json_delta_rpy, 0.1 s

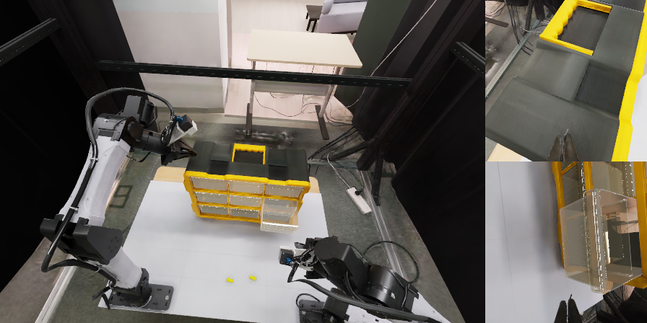R 142 -175 211, 60 42 -68, 77 -10 62, 0. L 349 168 350, 29 -74 -60, -93 -37 0, 0. Camera -86 -14 859, 63 4 -77, 9 -100 2

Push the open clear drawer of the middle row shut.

{"right": {"position": {"x": -0.2, "y": 0.9, "z": -1.8}, "rotation": {"roll": 0.0, "pitch": 0.0, "yaw": 0.3}}}
